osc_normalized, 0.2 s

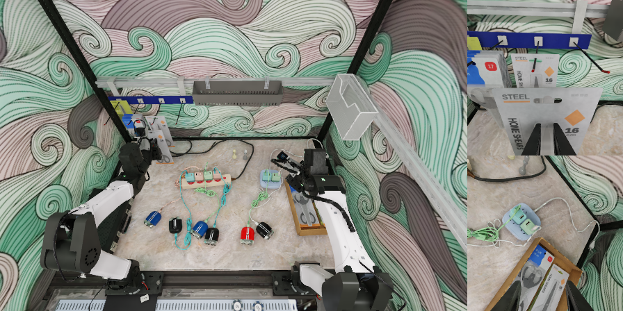R 337 -300 236, 67 4 -74, 55 -69 46, 46. L 484 280 270, 99 -2 -16, -1 -100 2, 12. Camera -108 -69 883, 64 1 -77, 0 -100 -1

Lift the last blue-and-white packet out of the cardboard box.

[-0.031, -0.130, -0.072, 0.055, 0.150, -0.164, 0.04, 0.081, 0.036, -0.038, 0.003, 0.012, 0.016, 0.86]
